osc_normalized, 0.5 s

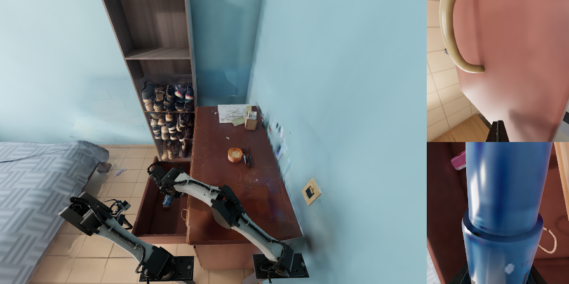R 321 250 40, 30 17 -94, -26 -93 -25, 45. L 184 474 -75, -1 -66 -75, -2 -75 66, 0. Camera -96 43 839, 70 -1 -72, -2 -100 0

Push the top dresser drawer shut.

[-0.036, 0.250, -0.265, 0.197, 0.072, 0.035, 0.25, 0.000, 0.001, 0.000, 0.002, 0.003, -0.001, 1.00]
